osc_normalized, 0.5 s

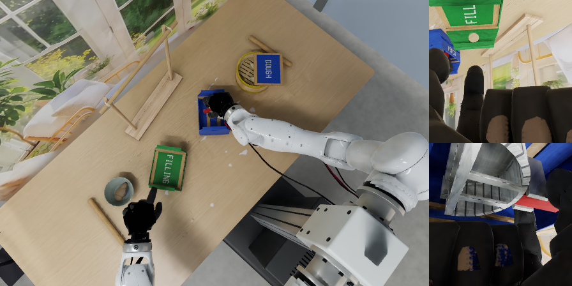R 531 -128 51, 33 55 -77, -80 60 9, 19, tips -2 -136 176, 2 -177 180, 3 -140 115, 13 -136 104, 23 -130 90. L 421 248 208, -6 -59 -81, 92 -34 18, 21, tips -24 136 181, -23 178 184, -9 137 114, 2 136 103, 13 133 91. Camera 287 129 1130, 12 -16 -98, -75 -66 1

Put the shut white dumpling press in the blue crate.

[0.002, 0.003, -0.087, 0.000, 0.000, 0.000, 1.00, 0.000, 0.000, 0.000, 0.000, 0.000, 0.000, 0.000, 0.000, 0.000, 0.000, 0.000, 0.000, 0.000, 0.000, 0.000, 0.000, 0.000, 0.000, 0.000, 0.000, 0.000, 0.49, 0.000, 0.000, 0.000, 0.000, 0.000, 0.000, 0.000, 0.000, 0.000, 0.000, 0.000, 0.000, 0.000, 0.000, 0.000]
